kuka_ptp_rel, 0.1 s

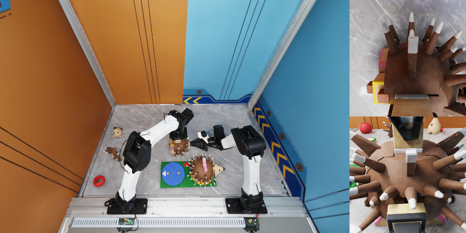R joints 13 126 53 35 -76 -37, 346 -57 50, -2 99 -16, 100 2 -2, 20. L joints -40 120 106 -69 -7 -43, 347 40 118, 18 0 -98, 6 -100 1, 31. Camera -124 56 884, 65 0 -76, 0 -100 -1

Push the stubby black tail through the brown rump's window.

R: PTP_REL {A1 0.00, A2 0.08, A3 -0.02, A4 0.29, A5 -0.09, A6 0.10}
R: GRIP(0.0)
L: GRIP(0.0)
